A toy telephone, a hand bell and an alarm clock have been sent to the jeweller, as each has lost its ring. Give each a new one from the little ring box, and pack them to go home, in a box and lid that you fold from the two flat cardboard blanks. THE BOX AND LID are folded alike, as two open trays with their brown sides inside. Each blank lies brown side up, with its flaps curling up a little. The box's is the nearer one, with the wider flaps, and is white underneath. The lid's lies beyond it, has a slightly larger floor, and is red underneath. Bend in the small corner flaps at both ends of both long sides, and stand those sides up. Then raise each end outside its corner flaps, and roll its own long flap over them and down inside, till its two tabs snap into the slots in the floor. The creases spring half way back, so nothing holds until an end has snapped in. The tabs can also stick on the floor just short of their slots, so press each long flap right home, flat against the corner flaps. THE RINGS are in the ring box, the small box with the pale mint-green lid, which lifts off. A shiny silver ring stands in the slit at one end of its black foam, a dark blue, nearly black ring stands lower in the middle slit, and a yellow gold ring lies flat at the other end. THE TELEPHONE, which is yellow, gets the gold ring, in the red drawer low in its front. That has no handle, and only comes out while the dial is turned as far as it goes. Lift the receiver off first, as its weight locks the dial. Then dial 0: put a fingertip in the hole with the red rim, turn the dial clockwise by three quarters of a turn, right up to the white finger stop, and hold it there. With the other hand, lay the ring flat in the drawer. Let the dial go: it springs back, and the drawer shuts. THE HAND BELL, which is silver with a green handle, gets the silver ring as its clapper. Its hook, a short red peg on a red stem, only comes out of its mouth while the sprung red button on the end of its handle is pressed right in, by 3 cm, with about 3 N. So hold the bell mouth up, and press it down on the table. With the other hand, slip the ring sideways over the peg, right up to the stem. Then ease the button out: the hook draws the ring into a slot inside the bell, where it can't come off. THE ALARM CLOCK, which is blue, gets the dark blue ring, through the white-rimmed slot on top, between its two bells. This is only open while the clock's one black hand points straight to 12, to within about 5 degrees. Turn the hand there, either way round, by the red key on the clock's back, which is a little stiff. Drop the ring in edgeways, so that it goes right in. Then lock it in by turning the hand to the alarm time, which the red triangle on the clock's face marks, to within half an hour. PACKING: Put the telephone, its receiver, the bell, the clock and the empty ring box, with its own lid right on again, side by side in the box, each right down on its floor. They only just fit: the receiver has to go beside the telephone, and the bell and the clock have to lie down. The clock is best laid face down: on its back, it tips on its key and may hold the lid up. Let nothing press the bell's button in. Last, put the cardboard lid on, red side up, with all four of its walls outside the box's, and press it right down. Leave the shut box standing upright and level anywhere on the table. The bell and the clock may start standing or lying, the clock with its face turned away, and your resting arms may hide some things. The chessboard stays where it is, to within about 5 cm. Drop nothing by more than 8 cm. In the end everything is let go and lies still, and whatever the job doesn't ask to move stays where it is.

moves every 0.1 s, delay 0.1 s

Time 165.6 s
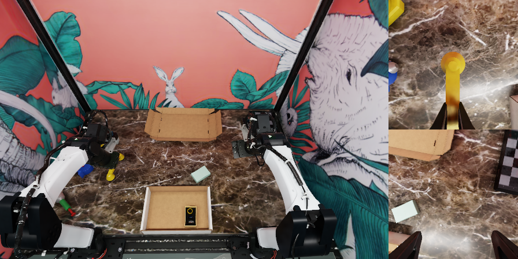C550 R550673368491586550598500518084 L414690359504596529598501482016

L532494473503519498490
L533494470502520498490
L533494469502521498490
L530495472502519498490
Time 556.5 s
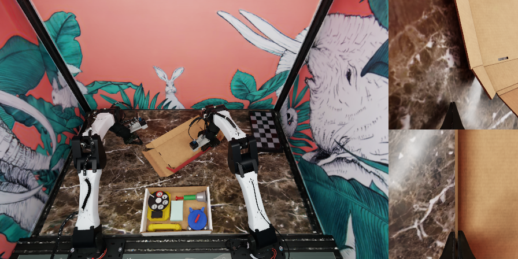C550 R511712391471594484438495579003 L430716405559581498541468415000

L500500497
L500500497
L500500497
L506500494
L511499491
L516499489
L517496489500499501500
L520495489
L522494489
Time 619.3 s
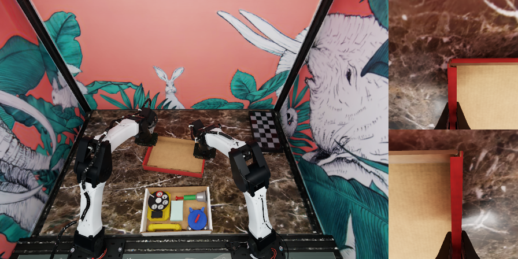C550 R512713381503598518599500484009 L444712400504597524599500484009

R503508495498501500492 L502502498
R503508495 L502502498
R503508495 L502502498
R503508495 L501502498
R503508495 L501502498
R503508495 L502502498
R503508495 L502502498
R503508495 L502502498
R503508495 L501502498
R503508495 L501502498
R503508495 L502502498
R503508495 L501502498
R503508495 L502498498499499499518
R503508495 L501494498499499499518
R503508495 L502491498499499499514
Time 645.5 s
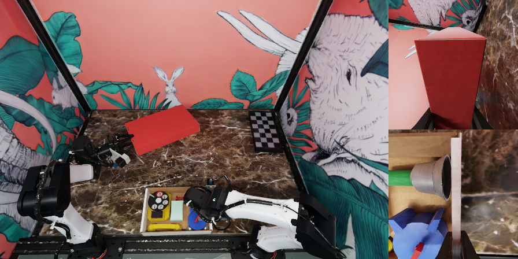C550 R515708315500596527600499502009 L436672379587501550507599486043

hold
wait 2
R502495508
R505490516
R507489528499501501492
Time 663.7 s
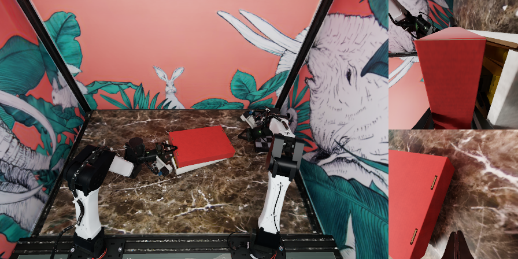C550 R557705408433569529570544557000 L479697381593516535485599494043

L499510499502500502490
L499510499
L499510499
L499510499499500503490
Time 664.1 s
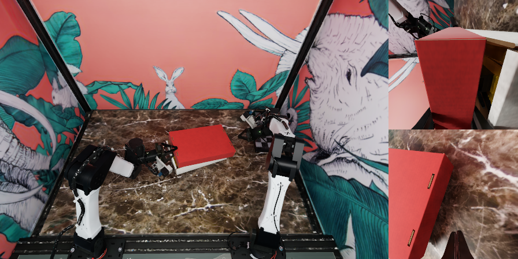C550 R557705408433569529570544557000 L480697381593514535486599497043

L499511499499500503490
L499511499499500503490
L499511499499500503490
L499510499499500503490
L499510499499500503490
L499510499499500503490
L499510499499500503490
L499510499499500503490
R493502498 L494511498499499502490
R485503495 L489512497499499500490
R479502494 L485512495498498499490
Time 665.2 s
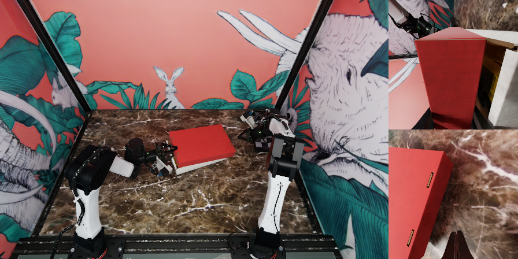C550 R557705408433569528570545556000 L480697381593514535486599498043

R475494497 L483513493496499497490
R476488501505501498500 L480515493494499497490
R478487502506501498500 L480515494493499496490
R482489503505502498500 L485514496492498497490
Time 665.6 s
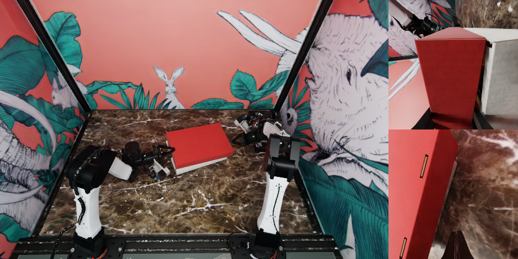C550 R549709403432569524568548555000 L477697380593510536488599505043

R485492504504502498500 L489512497491498498490
R488492504504502498500 L492512498490499500490
R489492504504502498500 L493513499490499500490
R490491503504502497500 L493513499490499500490
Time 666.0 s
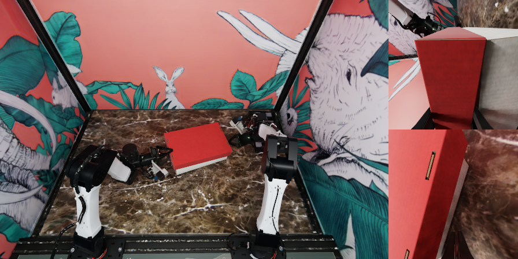C550 R543709402431568525568548556000 L474697379593507536490599506043

R491490504504502497500 L494513499490499500490
R493490504504502497500 L494513499490499500490
R494491505503502497500 L494513499490499500490
R494492504503502497500 L494513499490499500490
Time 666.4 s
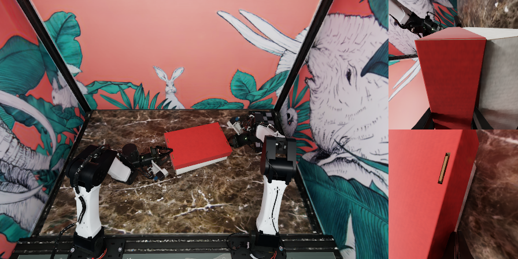C550 R540709401431568526568548556000 L474697379593507536490599506043

R491492503503501497500 L494513499490499500490
R492492502503501498500 L494512499490499500490
R493492503503501498500 L496511499492499501490
R495492503 L497511499493499501490
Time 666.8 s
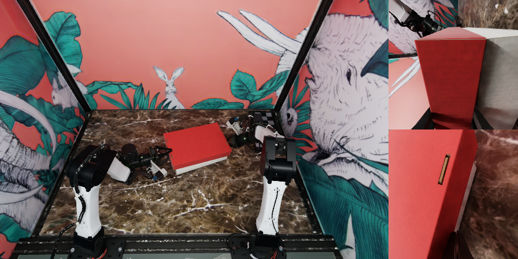C550 R539709401432569527569547555000 L474697379593507536491600504043

R495492503 L498511499494499501490
R495491503 L498511499494499501490
R495491503 L498511499494499501490
R495491503 L498511499494499502490
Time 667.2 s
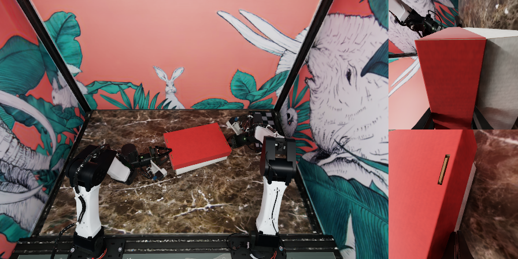C550 R539709401433569527570547555000 L473697379593507536492600503043

R495491503 L498511499494499502490
R495491503 L498511499494499502490
R496492502 L498511499494499502490
R496492502 L498511499494499502490
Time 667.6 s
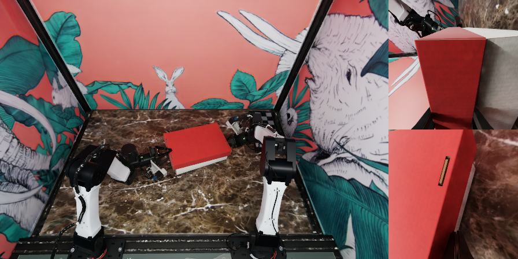C550 R539708401434570528571545555000 L473697379593507536492600503043

R496495501 L498511499494499502490
R496497500 L498511499494499502490
R496497500 L498510498494500502490
R496497500 L498510498495500502490
R496497500 L498510498494500502490
R496498500 L498510499494499502490
R496498500 L498510499494499502490
R496497500 L498510499495499502490
R496497500 L498510499494500502490
R497497500 L498510498494500502490
R496498500 L498510498494500502490
R498499500 L498508499494499502490
R499500500500500501500 L498506499494499502490
L498504499495499502514
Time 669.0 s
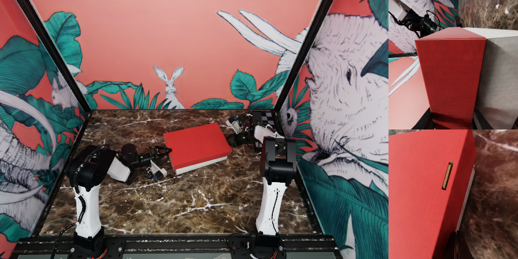C550 R539707402435570529571543555000 L473697379593507536492600503043

L498502499495500502514
L492501496495500501513
L486506494494499502500
L481506493495499502500
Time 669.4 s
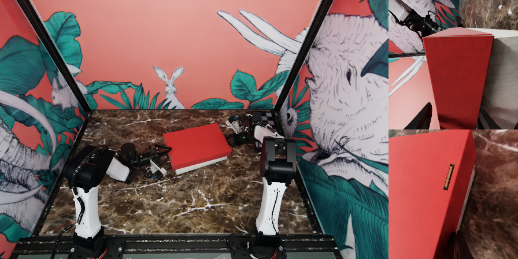C550 R538707402435570529571543555000 L473696379593507536492600502055

L480505493496500502500
L486485495505502499500
L492469497512504497500
L495462497514504497500
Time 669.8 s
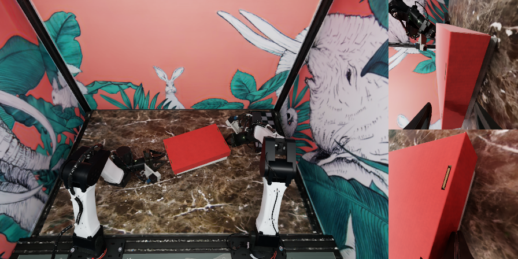C550 R538707402435570530571543555000 L465706376591518538487598483055

L497457499516505497500
L499455500517505497500
L499458500517504497500
L499460499516504497500
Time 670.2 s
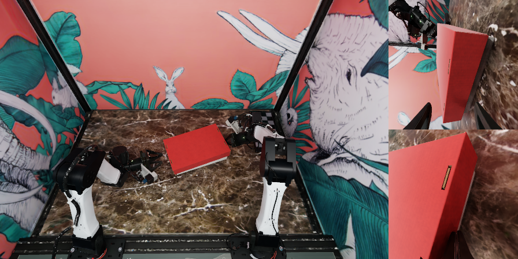C550 R538707402435570530571543555000 L462704375591518538488598482055

L499460500516504497500
L500460501517504497500
L502462502517504497500
L504464501517504497500
